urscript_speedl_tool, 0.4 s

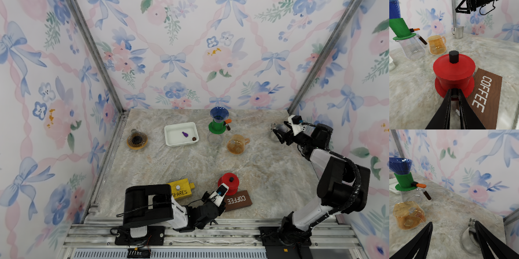R 443 691 573, -51 24 83, 82 -15 55, 76. L 133 802 284, 61 30 73, 75 7 -66, 13. Camera 879, 1 78 63, 100 -1 0

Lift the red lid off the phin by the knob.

speedl(in_tool([0.051, -0.108, 0.008, 0.33, -0.22, -0.22]), a=5) # right
rq_move(77) # right
speedl(in_tool([-0.025, -0.087, 0.036, 0.46, 0.03, -0.12]), a=5) # left
rq_move(255) # left
